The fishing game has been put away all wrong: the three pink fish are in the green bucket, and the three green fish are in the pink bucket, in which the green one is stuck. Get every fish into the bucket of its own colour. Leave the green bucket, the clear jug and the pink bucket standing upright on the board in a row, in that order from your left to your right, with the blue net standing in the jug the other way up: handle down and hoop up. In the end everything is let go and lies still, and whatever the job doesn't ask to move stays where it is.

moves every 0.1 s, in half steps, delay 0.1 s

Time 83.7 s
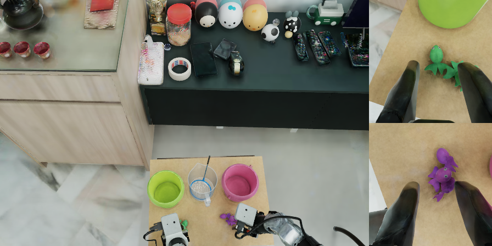C562 R533769304439577519535504594032e579712261 L483770302481574564596501528037e459736240

R503494512
R503494512
R503494512
R503494512
R503494512
R503494512
R505494512
R503494510
R503494510
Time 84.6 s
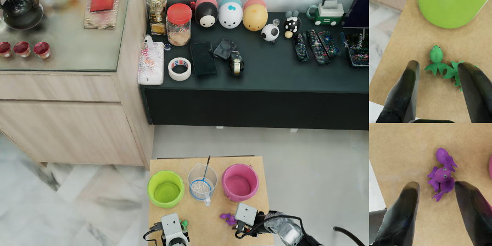C562 R533769304439577520535503594032e579712261 L483770302481574564596501528037e459736240

R503494510
R503494510
R503494510
R503494510
R503494510
R502496508
R502496506
R502496506
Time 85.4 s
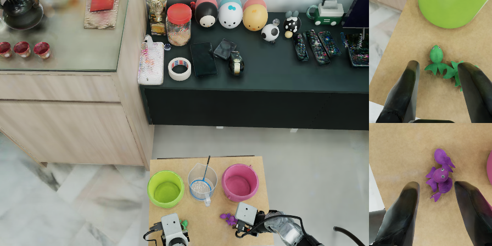C562 R533769305439577520535503594032e579712261 L483770302481574564596501528037e459736240

R502496506
R502496506
R502496506
R502496506
R502498504
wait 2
R496504504 L498504508
R492508508 L495508514
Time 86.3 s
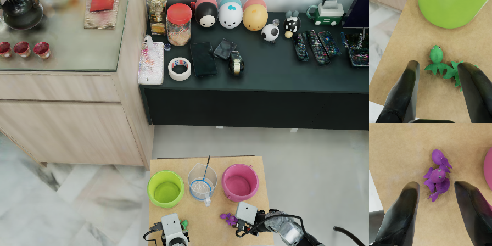C562 R533769306439576521535502594032e578712261 L483770303481574564596501528037e459736241

R487510509 L495510520
R490512505 L495508522
R492512504 L495508520
R496510502 L495506514
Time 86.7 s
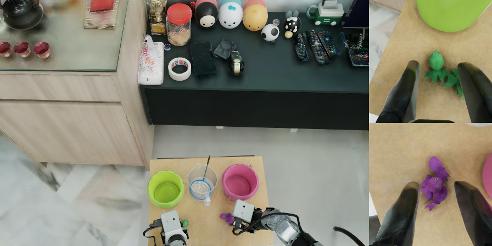C562 R531770307439576521535502594032e577714262 L482772306480574564596502527037e459736242

R498510500 L495506510
R498510500 L497506512
R496510500 L497506512
R494510500 L497508512
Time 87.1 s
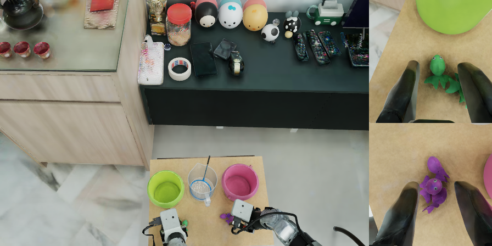C562 R531771308439576521535502594032e576714263 L481774307481575564596502527037e459736243

R494508500 L497506512
R496506500 L497504512
R498506500 L497502510
R496508498 L498502508
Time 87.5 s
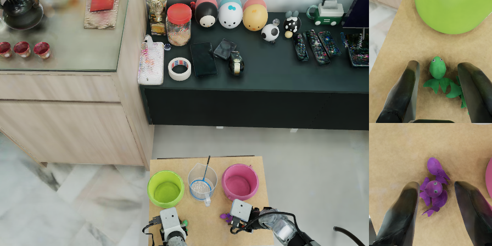C562 R530772308439576521535502594032e575715263 L481776308481575563596501527037e460736244

R496508498 L498502508
R496508498 L498502508
R498508498 L498500508
R496508498 L500500508
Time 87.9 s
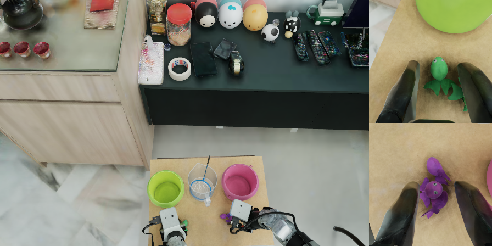C562 R530773308439576521535502594032e575716264 L481777308481575563596501528037e460736244

R496506498 L500498508
R496506498 L500500508
R498506498 L500500508
R498506498 L498500506
